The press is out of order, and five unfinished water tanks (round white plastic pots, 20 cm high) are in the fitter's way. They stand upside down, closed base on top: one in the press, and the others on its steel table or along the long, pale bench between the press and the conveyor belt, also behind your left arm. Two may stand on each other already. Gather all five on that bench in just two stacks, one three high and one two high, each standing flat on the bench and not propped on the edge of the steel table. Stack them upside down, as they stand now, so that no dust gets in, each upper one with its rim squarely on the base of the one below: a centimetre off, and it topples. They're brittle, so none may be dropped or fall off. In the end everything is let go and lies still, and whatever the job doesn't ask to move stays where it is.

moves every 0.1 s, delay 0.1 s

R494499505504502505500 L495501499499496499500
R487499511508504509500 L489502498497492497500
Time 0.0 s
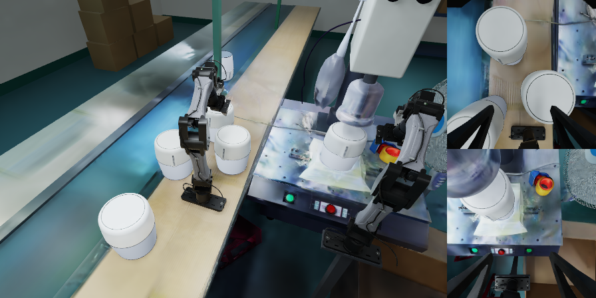C541 R656650432521586546593496464092 L491654494519589542594497465092

R474498518514506517500 L478504496495485495500
R462497524519507524500 L468506494493479494500
R449492527524506529500 L461508492492473492500
R442486528527504532500 L457510489490469490500
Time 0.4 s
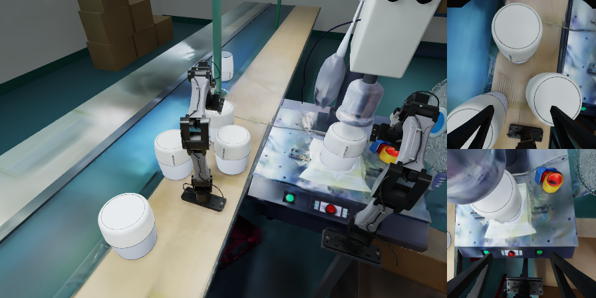C541 R650653436512586550590512459092 L482654496514589543598494481092

R435485526528499533500 L455511488490467489500
R433484525528495533500 L455512487489466489500
R429488522526488529500 L455512487489467489500
R428490520525484525500 L454511487490466490500
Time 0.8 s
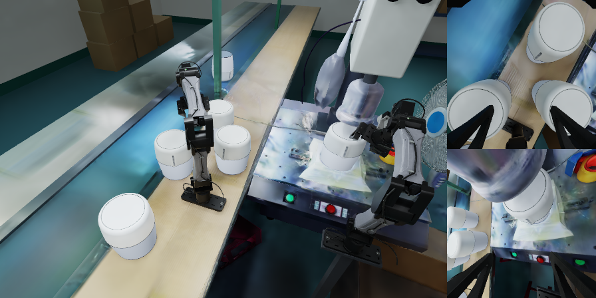C541 R632655442489574567582544465092 L465656494504591541598488518092

R425495519521481520500 L452507487491466492500
R425499519518480517500 L451502487493465494500
R423501522513482515500 L447501486493465496500
R423503525508486514500 L443503484492465497500
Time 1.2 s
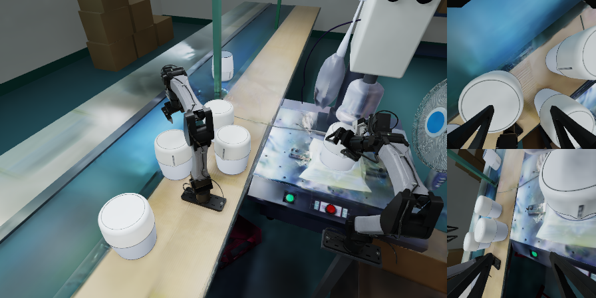C541 R608661445462561570578562487092 L447659492497594534584483552092

R422502529504492515500 L439505483492466498500
R424506533499499516500 L437508482492466499500
R425506535496506519500 L437512481495467498500
R425503535495510521500 L438515481497467497500
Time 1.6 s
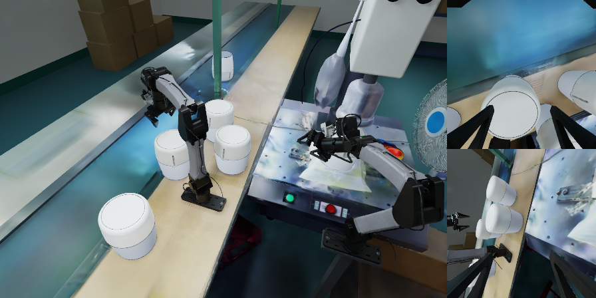C541 R580668451445558560571571497092 L426662489489596527559485579092

R425499535495513524500 L443523480500468492500
R426495535495514527500 L446528483503469490500
R430490533496515528500 L460536481505471486500
R433484532498514528500 L473542480506473481500
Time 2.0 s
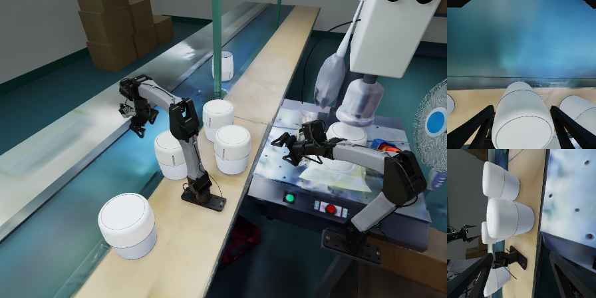C541 R555678457440557556559579483092 L408671481489598519528484595092

R443479528501513525500 L490548478505475475500
R452479524501511523500 L499550477505476472500
R465480520502509519500 L509548477504477469500
R471481518502507516500 L516544477504477468500
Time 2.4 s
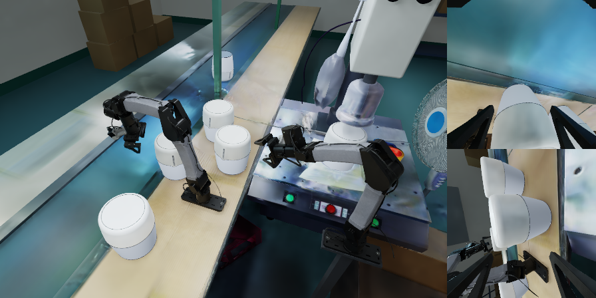C541 R538682462436551558543586473092 L402685472505598520497480598092

R476482515503505513500 L520539479504477467500
R479482512503504511500 L526536480504477465500
R482483509503503509500 L528529484503479465500
R484484508503502508500 L532524488502480465500
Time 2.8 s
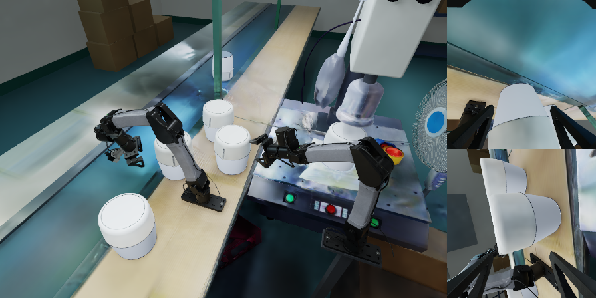C541 R533683464435547560536588469092 L403699463525593527469482593092

R488484508504501507500 L533515492502484468500
R490484507504501506500 L534509494501486471500
R492483507504501505500 L531503496501489475500
R492483506504501505500 L530501497501491477500
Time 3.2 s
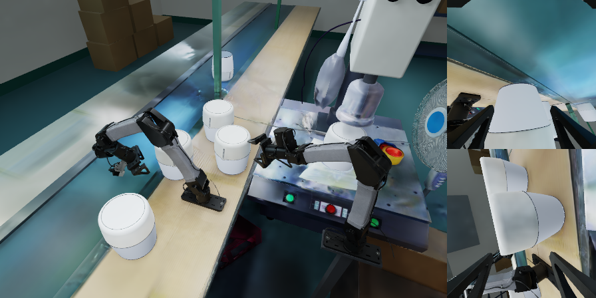C541 R531683465435546560534589469092 L407706460539586533453488587092

R492484506504501505500 L528499498501492479500
R492484506504501505500 L527498498500493480500
R493486505503501504500 L525497498500494481500
R496491503502500503500 L524496498500495482500
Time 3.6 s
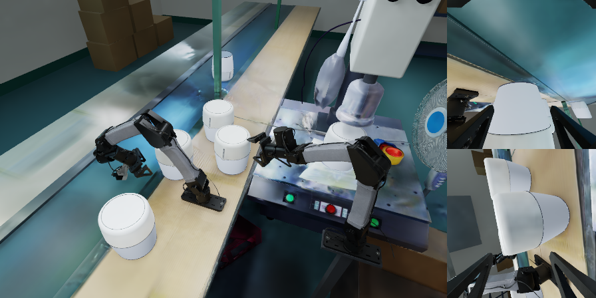C541 R530681466434543562531590471092 L409708460544583535448491585092

R498496502 L523496497500495483500
L522494497500496484500
L522494498500496485500
L522494499500497485500
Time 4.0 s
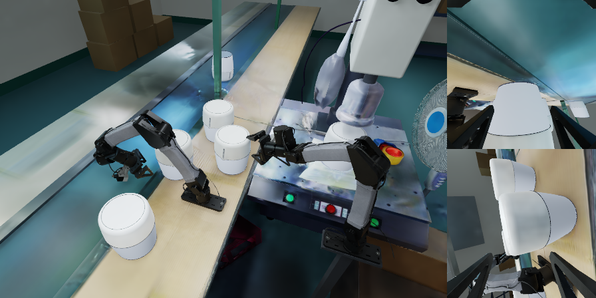C541 R529679467433541562529591472092 L409709459545581536447492584092

L521494499500497485500
L519494498499497487500
L516493498499498490500
L512493499499499493500
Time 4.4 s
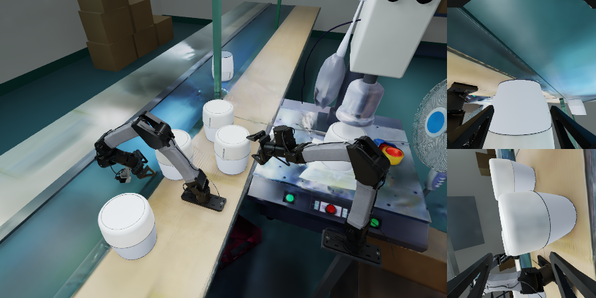C541 R529679467433541562529591472092 L412709459551578537445496583092

L508494499499499495500
L506496499499500497500
L505496499
L504497499
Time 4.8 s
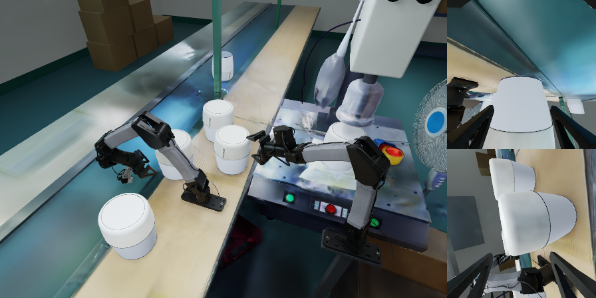C541 R529679467433541562529591472092 L413708459553576538444498583092

L504497499
L504497499
L504497499
L504497499
L504497499
L504497499
L504497499
L504497499
R496499505 L504497499
R492497510501500500500 L504497499
R489500513502500501500 L504497499
R489505512503500502500 L504497499
R492511509503500503500 L504497499
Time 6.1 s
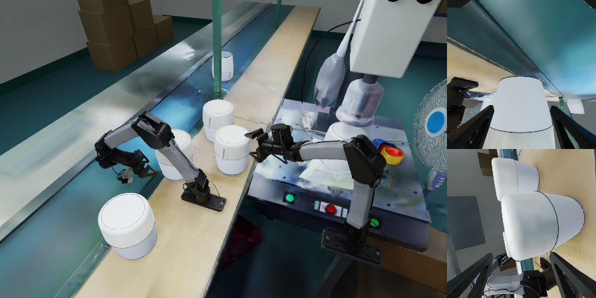C541 R527679470433540563529592473092 L413708459553576538444498583092

R493510507504500504500 L504497499
R495508505505501504500 L504497499
R497510502504500504500 L504497498
R500514500503501503500 L504497498
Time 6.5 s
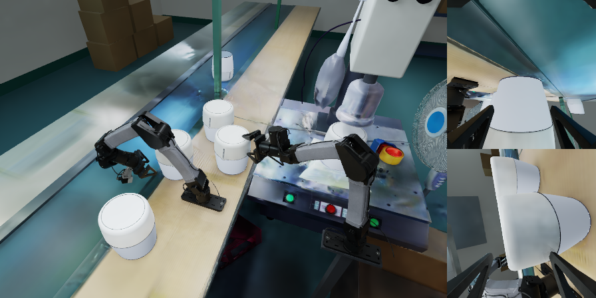C541 R524682472432536564526593475092 L413708459553576538444498583092

R502518498 L504497499
R502515498501501502500 L504497499
R501511498 L504497499
R501507498503500503500 L504497498
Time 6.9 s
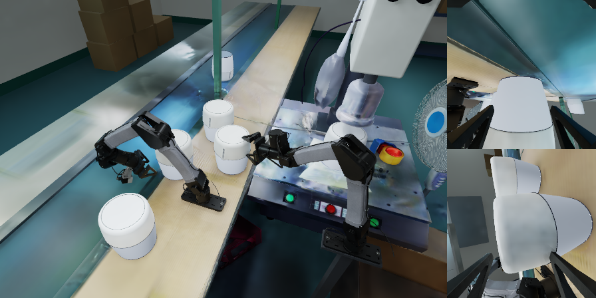C541 R524684473432533565524594477092 L413708459553576538444498583092

R500506499504500504500 L504497499
R500510499503500504500 L504497499
R500514498502500502500 L504497499
R501514497 L504497499
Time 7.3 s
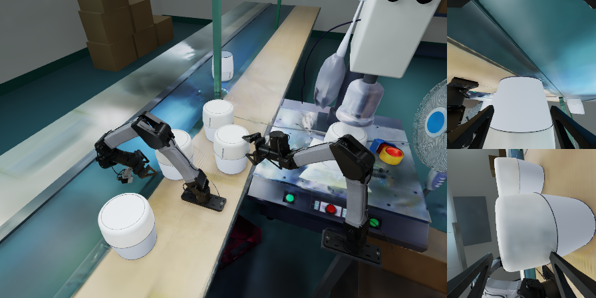C541 R524684473431528566521596481092 L413708459553576538444498583092

R502514496 L504497499
R502512496 L504497499
R502512496 L504497499
R502512496 L504497499
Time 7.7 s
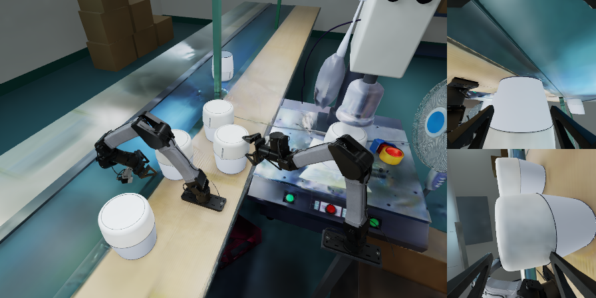C541 R524684473430527567520596482092 L413708459553576537444498583092

R502512496 L504497499
R502511497 L504497499
R501505498 L504497499
L504497499
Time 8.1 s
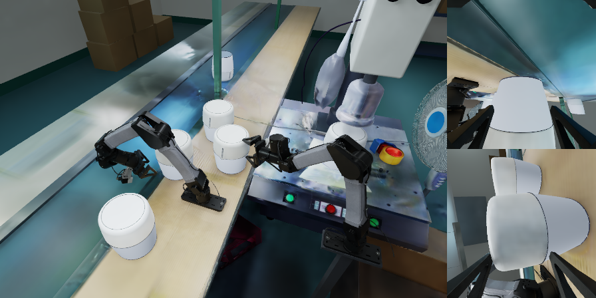C541 R524687472431528566521596481092 L413708459553576537444498583092

L504497499
L504497500
L504497500
L504497499
R501503497497500497500 L504497499
R502504494493500494500 L504497499
R501500496492500492500 L504497500
R499495499490499490500 L504497499
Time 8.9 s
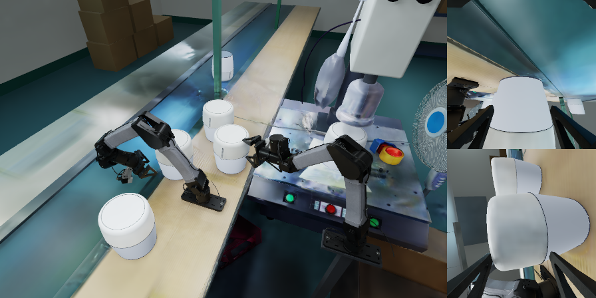C541 R524687472431529566521596480092 L413708459553576537444499583092

R497493501494500493500 L504497499
R498492501499500498500 L504497499
R499494500 L504497500
R499497500502500501500 L504497500
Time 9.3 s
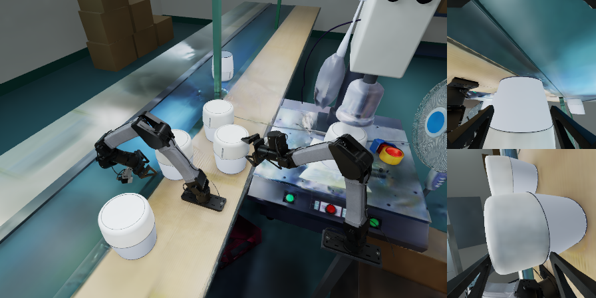C541 R523687473432534564524594476092 L413708459553576537444499583092

R499497500 L504497499
R499497500 L504497499
R498495501504500503500 L504497499
R497495501505500505500 L504497500
R498500501504500504500 L504497499
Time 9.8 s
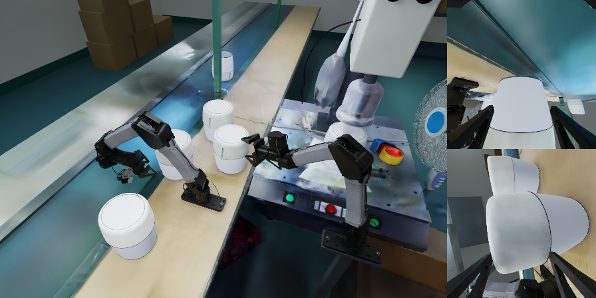C541 R523686473431532565523595478092 L413708459553576537444499583092

R498504501503500503500 L504497499
R499503501 L504497499
L504497500
L504497500
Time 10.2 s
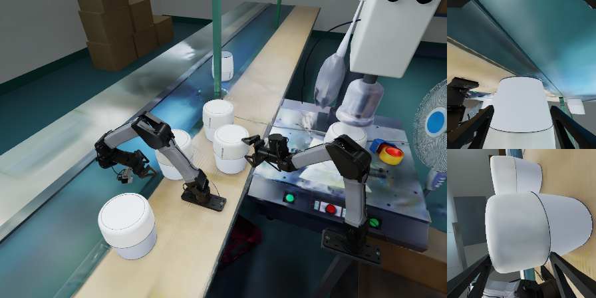C541 R523687473430528566520596480092 L413708459553576537444499583092

L504497499
L504497499
L504497499
L504497500
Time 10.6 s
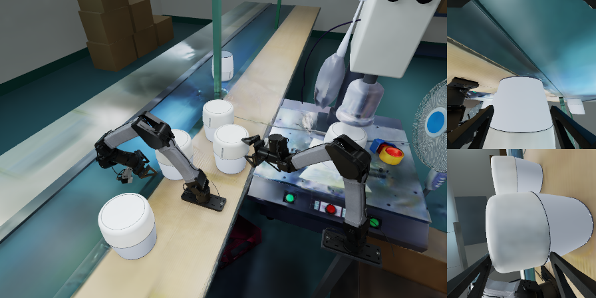C541 R523687473430528566520596481092 L413708459553576537444499583092

L504497499
L504497499
L504497499
L504497500
L504497500
L504497499
L504497499
L504497499
R499500500500500499494 L504497499
R499500500500500499494 L504497499
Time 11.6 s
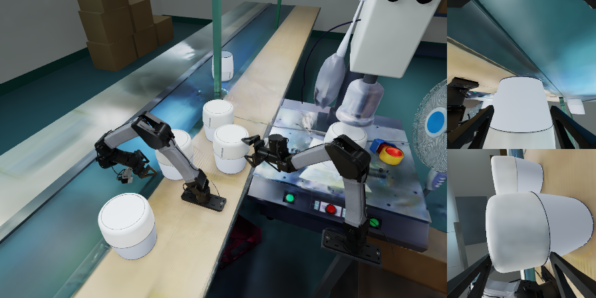C541 R523687473430527566520596481092 L413708459553576537444499583092

R499500500500500499492 L504497500
R499502500499500499495 L504497500
R499502500499500499493 L504497499
R499502500499500499494 L504497499
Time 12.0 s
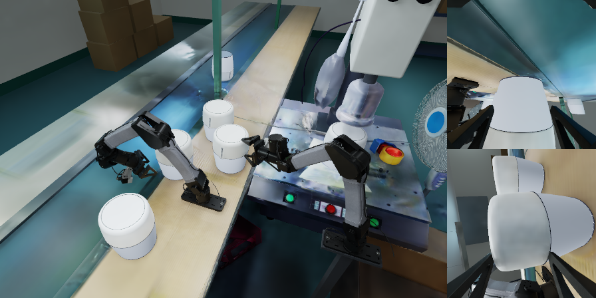C541 R523687473430526566519596482087 L413708459553576537444499583092

R499502500499500499490 L504497499
R499502500 L504497500
R499502500 L504497499
R500502500 L504497499
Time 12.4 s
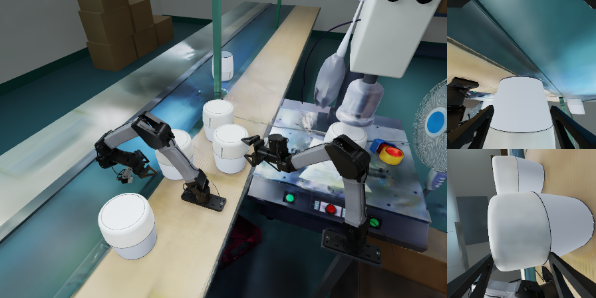C541 R523687473430527566519596482087 L413708459553576537444499583092

R500494500501500501490 L504497499
R499485501504500503490 L504497500
R499485501504500503490 L504497500
R499485501504500503490 L504497499
R499485501504500503490 L504497499
R499485501504500503490 L504497499
R499485501504500503490 L504497499
R499485501504500503490 L504497499
R499485501503500503490 L504497499
R499485501503500503490 L504497500
R500481500503500502490 L504497500
R500477500502500501490 L504497499
R501473499501500501490 L504497499
R502470499500500500490 L505497499
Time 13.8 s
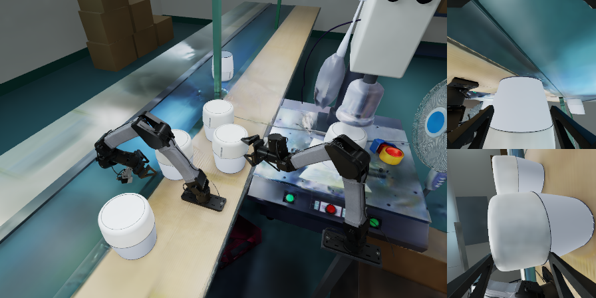C541 R522686474430527566520596481087 L413708459553576537444498583092

R503466497 L505497499
R504462497 L505497499
R504464497 L505498499
R503466498503500503490 L505498499
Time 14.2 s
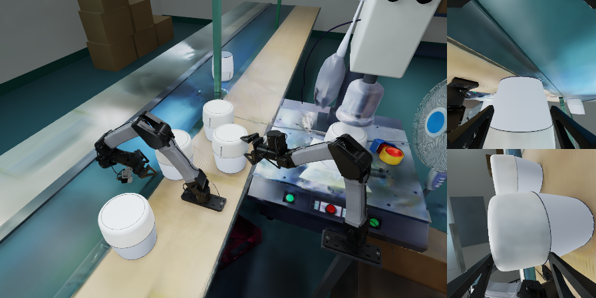C541 R522685473431532565523595478087 L413708459553576537444498583092

R503467499504500504490 L505498499
R503468499504500504490 L505498499
R503468499505500504490 L505498499
R503468499505500504490 L505498499
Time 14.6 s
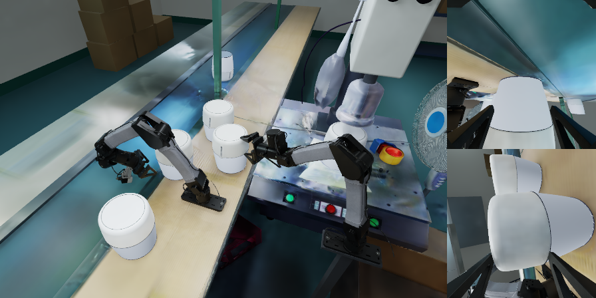C541 R522684473431533565524594477087 L413708459553576537444498583092

R502470500505500505490 L505498499
R500472502506500505490 L505498499
R499474503506500506490 L505498499
R498476504506500506490 L505498499
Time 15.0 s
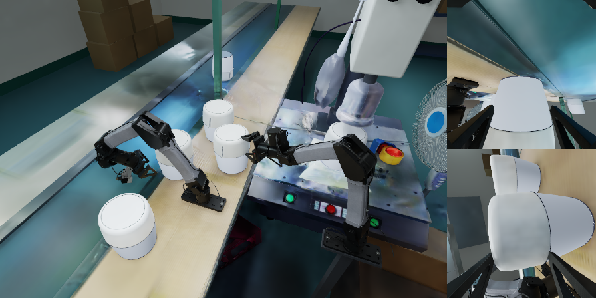C541 R523682472432535564525594475087 L413708459553576537444498583092

R498479504506500505490 L505498499
R498482504505500505490 L505498499
R498484504505500504490 L505498500
R499488503504500503490 L505498499
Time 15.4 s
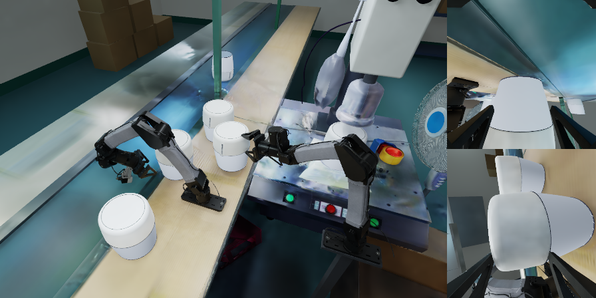C541 R523679472431532565523595478087 L413708459553576537444498583092

R499491502503500502490 L504498499
R500495501 L504498499
R500499500 L505498499
L505498500
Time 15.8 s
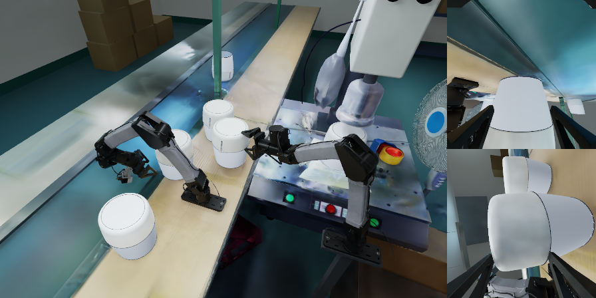C541 R522676473430528566520596481087 L413708459553576537444498583092

R500503499 L504498499
R500503499 L504498499
R500503500 L504498499
R501503500 L505498500
R500503500 L505498500
R500503499 L504498499
R500503500 L504498499
R501503500 L504498499
R501499500498500500490 L507503500
R502496501 L510508501500499499500
R503487503497501499490 L513511503
R504479504495502498490 L510512507
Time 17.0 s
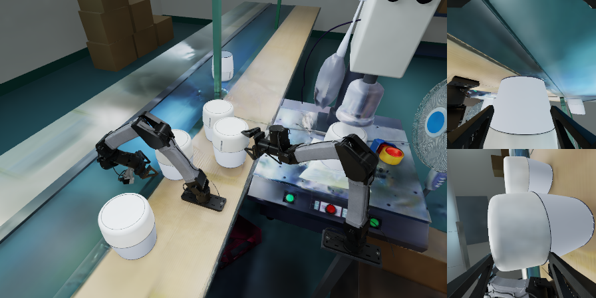C541 R522675473430528566520596481087 L416709458556574537444501583092

R506464506494502497490 L503511511501499505500
R509455508494503496490 L500512514502499507500
R512445510494504497490 L497513515503498508500
R515442511494504497490 L495514516504497509500
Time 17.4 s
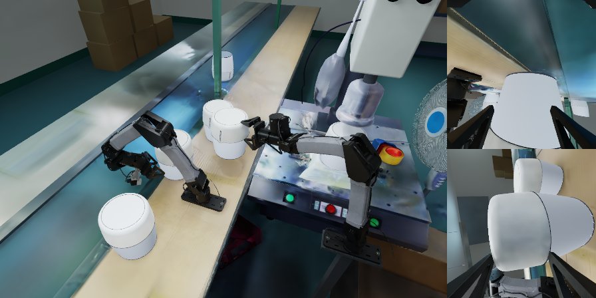C541 R522660476431527567520596482087 L424710459561571534445508583092

R515449509494504497490 L492514517505498511500
R514458508493504496490 L494513518505499511500
R512474506493503496490 L496513519505500511500
R509488506492502495490 L497512519505501510500
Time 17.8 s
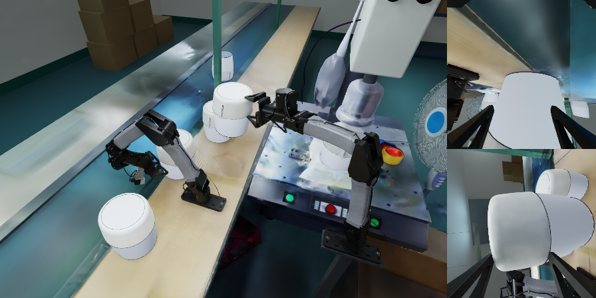C541 R524632479431520570515598486087 L427710460561572534444508582092

R506506508491502494490 L499512520505501510500
R503517509489502493490 L500512521505501510500
R500526511489502493490 L503512521505502510500
R497530513489502493490 L503512522506502510500
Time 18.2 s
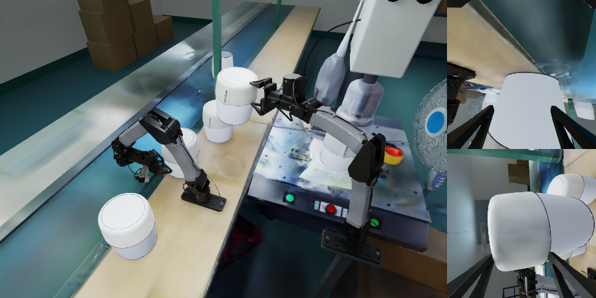C541 R528618478432517571513599489087 L432710463562572532446509584092

R495534515490501493490 L504512522506502509500
R495536517490502494490 L505512523506502509500
R495538516490502494490 L505512523507502509500
R494538515491501494490 L505511522507501509500
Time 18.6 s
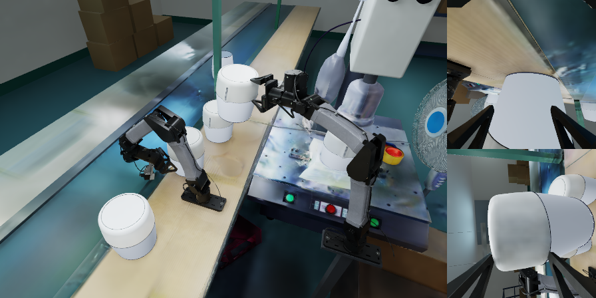C541 R528616478432518571513598488087 L438710466563572529450509586092

R494537515491501495490 L502511520507501509500
R494536514492501495490 L499510520507501509500
R494535514492501495490 L495511519507501509500
R494535514492501495490 L494510517508500508500
